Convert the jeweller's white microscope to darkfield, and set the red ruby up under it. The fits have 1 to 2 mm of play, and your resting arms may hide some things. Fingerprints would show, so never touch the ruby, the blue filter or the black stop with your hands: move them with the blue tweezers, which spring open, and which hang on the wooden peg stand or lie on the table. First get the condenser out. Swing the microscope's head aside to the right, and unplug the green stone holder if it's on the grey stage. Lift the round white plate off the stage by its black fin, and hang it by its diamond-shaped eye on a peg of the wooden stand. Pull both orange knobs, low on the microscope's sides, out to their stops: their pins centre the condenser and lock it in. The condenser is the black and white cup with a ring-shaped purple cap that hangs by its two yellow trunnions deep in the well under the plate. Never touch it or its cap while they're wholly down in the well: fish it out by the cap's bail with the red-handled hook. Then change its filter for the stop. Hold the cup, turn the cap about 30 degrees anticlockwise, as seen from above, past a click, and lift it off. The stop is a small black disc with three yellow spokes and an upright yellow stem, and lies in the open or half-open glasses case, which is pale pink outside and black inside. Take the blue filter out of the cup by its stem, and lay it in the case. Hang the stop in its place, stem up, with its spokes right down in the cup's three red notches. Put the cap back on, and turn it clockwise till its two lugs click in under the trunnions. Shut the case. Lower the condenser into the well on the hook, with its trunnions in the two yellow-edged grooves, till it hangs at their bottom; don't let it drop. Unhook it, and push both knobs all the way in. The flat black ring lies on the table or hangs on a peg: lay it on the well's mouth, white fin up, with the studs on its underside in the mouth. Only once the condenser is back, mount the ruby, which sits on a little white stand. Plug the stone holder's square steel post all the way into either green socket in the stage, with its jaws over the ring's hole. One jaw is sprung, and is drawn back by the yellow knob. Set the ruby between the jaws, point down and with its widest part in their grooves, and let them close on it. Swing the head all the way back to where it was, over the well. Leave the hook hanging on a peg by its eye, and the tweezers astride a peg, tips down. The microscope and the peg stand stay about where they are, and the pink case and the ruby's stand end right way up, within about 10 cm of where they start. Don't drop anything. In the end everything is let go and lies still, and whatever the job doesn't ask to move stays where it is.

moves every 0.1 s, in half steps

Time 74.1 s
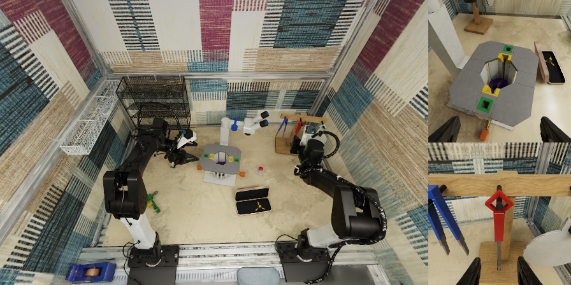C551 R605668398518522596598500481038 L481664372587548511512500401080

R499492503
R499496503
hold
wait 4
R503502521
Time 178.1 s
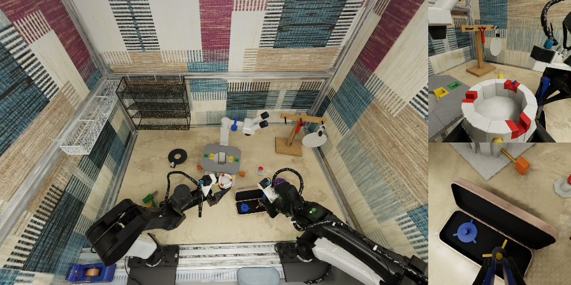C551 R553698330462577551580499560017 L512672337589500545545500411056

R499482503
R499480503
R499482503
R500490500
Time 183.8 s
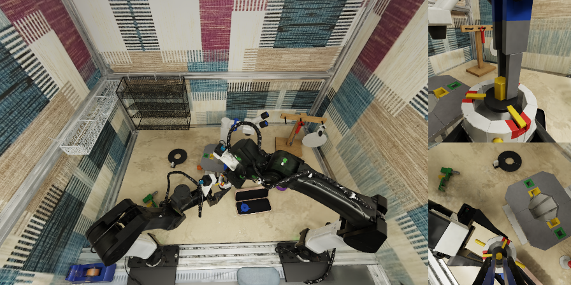C551 R510649337451578540561497580017 L512672337589500545545500411056

R504490498
R504490498
R504490498
R504490498
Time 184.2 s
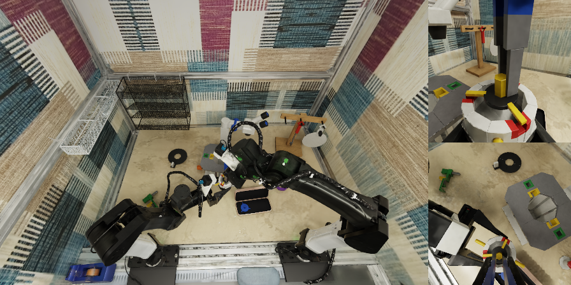C551 R510648336451577541561497580017 L512672337589500545545500411056

R502494499
hold
hold
hold
R498500501
R497502504
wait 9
R498504501
R498506501
R498508501
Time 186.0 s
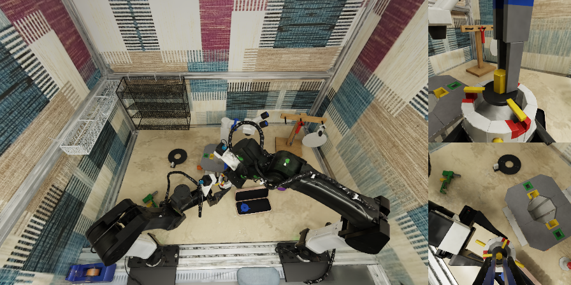C551 R510647336450576541561497579017 L512672337589500545545500411056

R500510500
R500514500
R502518499
R502516499499498498500
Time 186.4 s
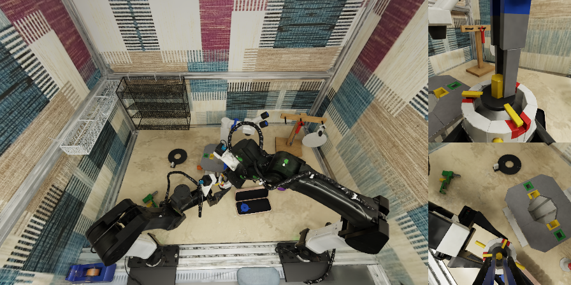C551 R510648337450576541561497579017 L512672337589500545545500411056

R502512499
R502508499
R501506497
R501506497
R501506497
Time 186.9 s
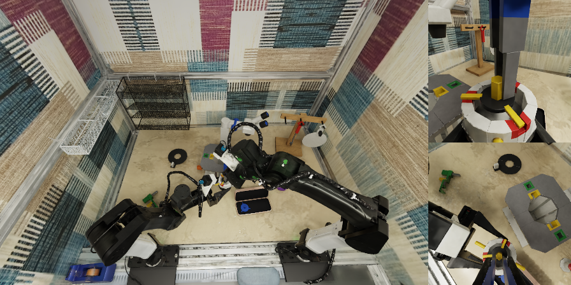C551 R510649337450576541560497580017 L512673337589501545545500411056

R503506496
R503504496 L500496500
R503502496 L500494500
R504502498 L499494498
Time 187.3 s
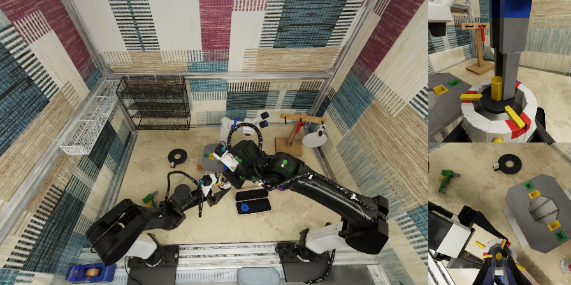C551 R510649337450576541560496580017 L512673337589502545545499411056

R503502496 L499494498
R503502496 L499494498
R504502498 L499494498
L500494500
L499494498
L500494500
L500496500
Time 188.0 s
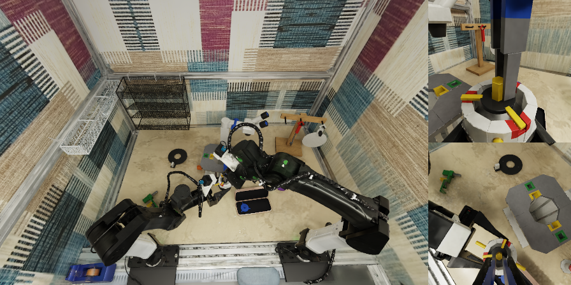C551 R510649337449576541560497580017 L512673337589501545545500411056

L500496500
hold
R502504499
hold
R502504499
R502504499
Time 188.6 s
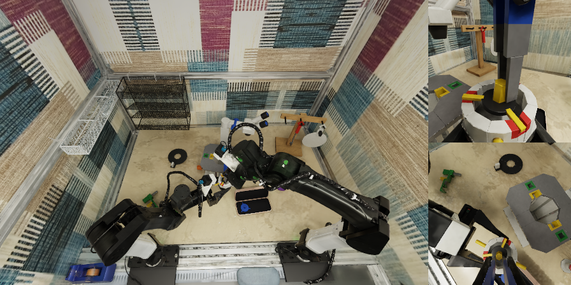C551 R510649336449576540560497580017 L512672337589500545545500411056

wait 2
R500496500
R500492500
R500486500
R500482500
R498486501
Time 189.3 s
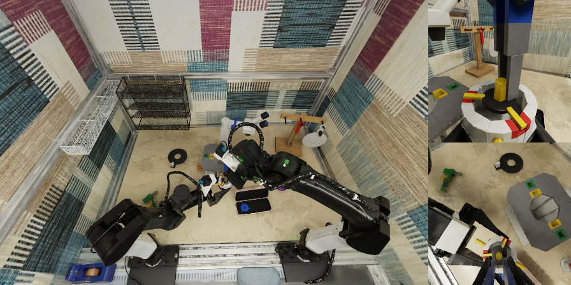C551 R510648336450577540559497580017 L512672337590499544544500410056

R497492504 L499504503
R495494504 L499506503
R495494504 L499506503
R495494504 L499506503
R495494504 L499506503
R495494504 L499506503
R495494503 L497506504
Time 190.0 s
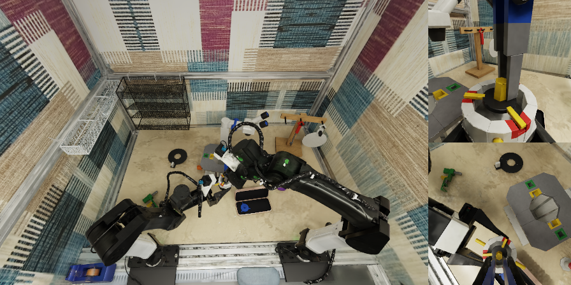C551 R510648336450577540559497580017 L512672337590499544544500410056

R497494504 L499506503
R497494504 L501504502
R499494503 L500504500
R498494501 L500504500
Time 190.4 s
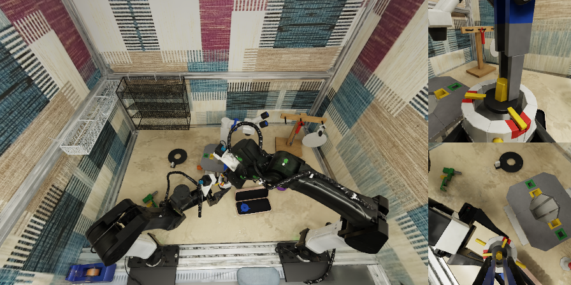C551 R510648336450577540559497580017 L512672337589499545545500411056

R499494503 L500504500
R499492503 L500504500
R499494503
R498494501 L500504500
R498496501 L500504500
R499496503 L500504500
R499496503
R499496503
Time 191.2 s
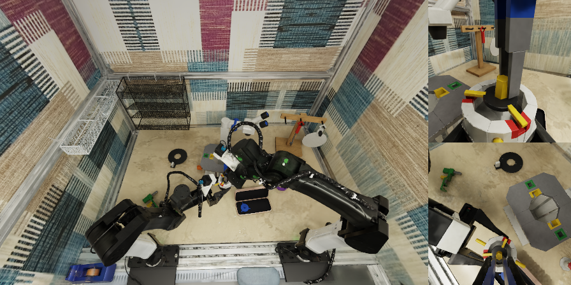C551 R510648336450577540560497580017 L512672337589500545545500411056

R498496501
R498496501
R498496501
R499496503
R498496501
R498496501
R498496501
R498500501500502500500
R499504503498502496500
R499506503496504497500
R498512501495504494500
R500520500492504493500
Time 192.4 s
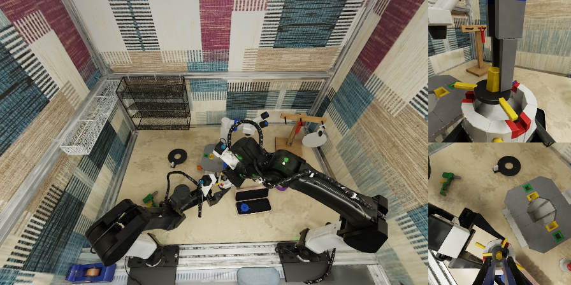C551 R509647337450576541561497579017 L512672337589500545545500411056

R500522500491504491500
R503522496493502490500
R505518496494502492500
R506518495495500494500
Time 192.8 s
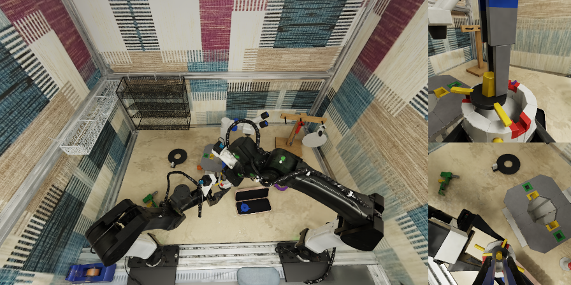C551 R509647338451577541562497579017 L512672337589500545545500411056

R506516495495500494500
R506516495495500494500
R506516495495500494500
R505512496497500495500
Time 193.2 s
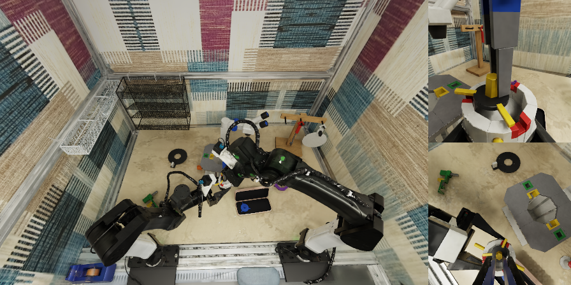C551 R509648338452578540562498578017 L512673337589501545545500411056

R505512496
R505510496
R503508496
R503508496
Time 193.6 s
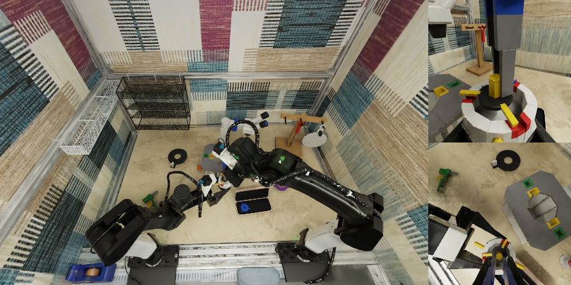C551 R509648338453579540562497578017 L512673337589501545545500411056

R501508497
R501506497
R501506497
R501506497
R501506497
R502506499
R502506499
R502506499
R502506499
R502506499
R502506499
R501506497
R499506498
R500506500
R502506499
R501506497
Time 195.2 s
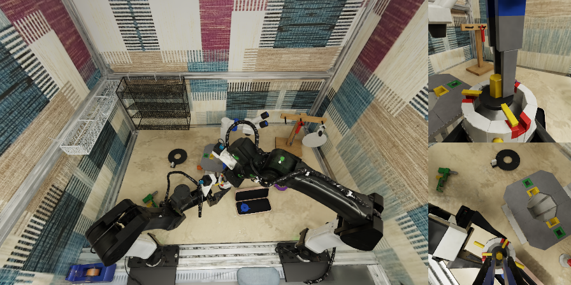C551 R509649337453579540562497578017 L512673337589501545545500411056

R499504498
hold
L500496500
hold
R500494500 L500496500
R499486503 L500496500
R499482503
